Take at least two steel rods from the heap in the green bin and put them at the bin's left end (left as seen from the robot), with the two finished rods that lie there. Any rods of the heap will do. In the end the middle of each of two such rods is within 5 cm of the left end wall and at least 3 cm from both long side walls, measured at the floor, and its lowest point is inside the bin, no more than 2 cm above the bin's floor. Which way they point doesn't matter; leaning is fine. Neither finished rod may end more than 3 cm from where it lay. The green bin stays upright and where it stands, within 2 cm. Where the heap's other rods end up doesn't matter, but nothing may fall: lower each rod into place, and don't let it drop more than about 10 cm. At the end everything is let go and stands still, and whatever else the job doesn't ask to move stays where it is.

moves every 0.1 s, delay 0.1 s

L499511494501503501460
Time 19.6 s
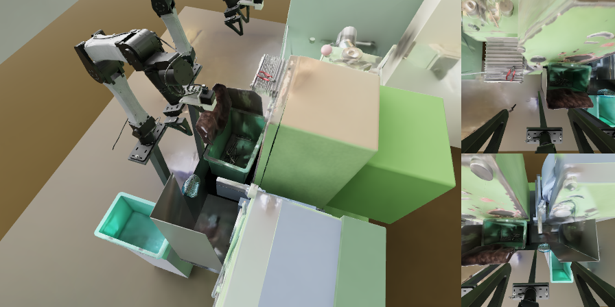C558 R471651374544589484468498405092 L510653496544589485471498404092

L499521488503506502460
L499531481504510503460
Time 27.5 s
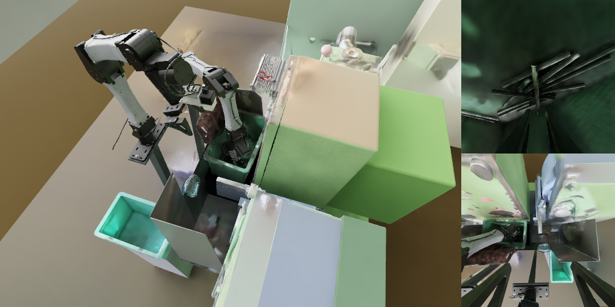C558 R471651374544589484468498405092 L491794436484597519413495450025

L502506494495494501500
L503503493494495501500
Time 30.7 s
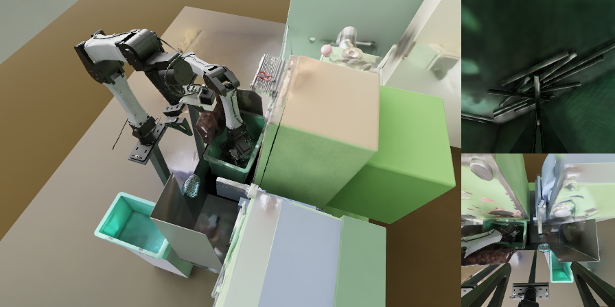C558 R471651374544589484468498405092 L490793436481597514416491446006

L508488493
L508488492
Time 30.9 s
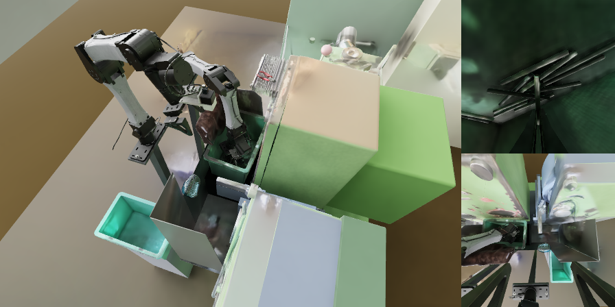C558 R471651374544589484468498405092 L490793437480597515416491446006

L508489492498500498495
L509489491498500497495
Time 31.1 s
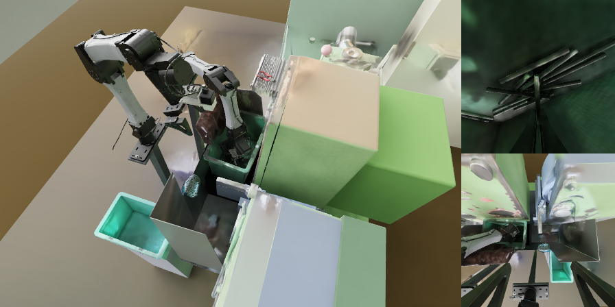C558 R471651374544589484468498405092 L490793437480597515416491446006

L509491491497500497495
L507494493498500498495
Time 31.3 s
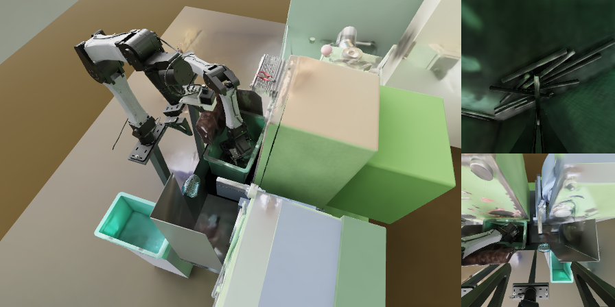C558 R471651374544589484468498405092 L490791436481597514416491446006

L504498497
hold
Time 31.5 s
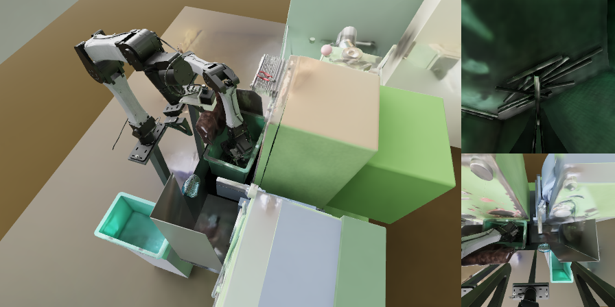C558 R471651374544589484468498405092 L492790434482598513416492446006

L499502502
L499502502
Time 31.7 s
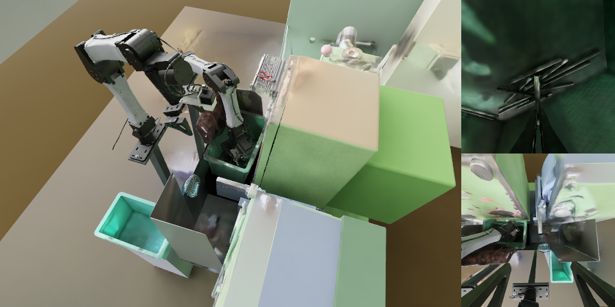C558 R471651374544589484468498405092 L492790434482598513416492446006

L499502502
L499502502
L499502502
L499502502
L499501502
L499501502
L499501502
L503491505503495497495
L508481509505491493495
L510476518509485490495
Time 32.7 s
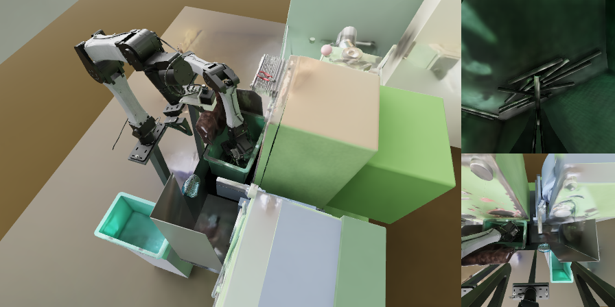C558 R471651374544589484468498405092 L492790435483598513417493444006

L512473524512482488495
L514481528513480487495
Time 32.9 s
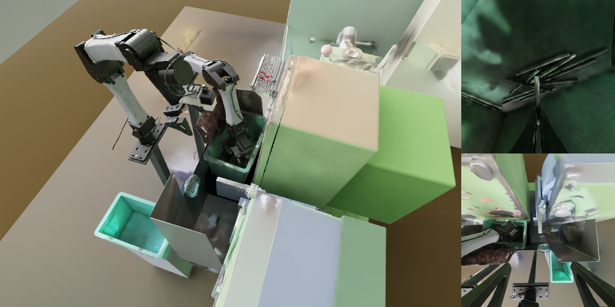C558 R471651374544589484468498405092 L494786437486598516421498439006

L512489534515479486495
L509500539516478486495
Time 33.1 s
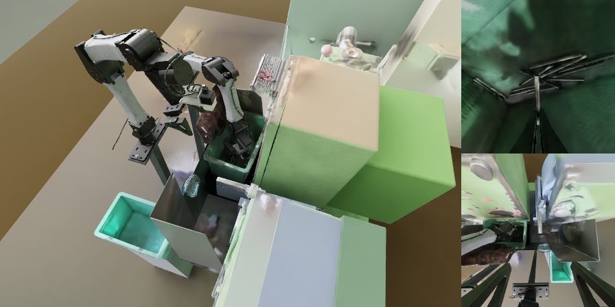C558 R471651374544589484468498405092 L496783440490598520427506432006

L508507541517479485495
L510513540516479484495
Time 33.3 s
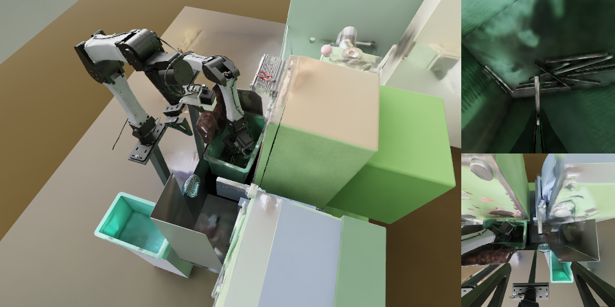C558 R471651374544589484468498405092 L497783445493596526435516425006

L509520542516480483495
L508526544516481483495
